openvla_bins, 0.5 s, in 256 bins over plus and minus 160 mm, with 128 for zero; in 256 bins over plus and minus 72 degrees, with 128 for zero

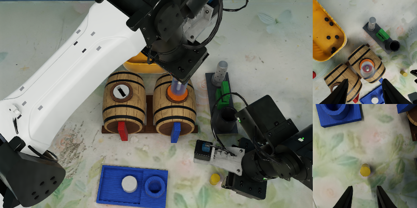R 149 150 672, -33 38 87, 25 -85 46, 37. L 44 -77 612, 23 18 96, 74 60 -29, 54. Camera 730, 0 -46 -89

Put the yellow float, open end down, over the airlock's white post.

124 129 132 127 128 125 103 47 107 169 126 97 71 152
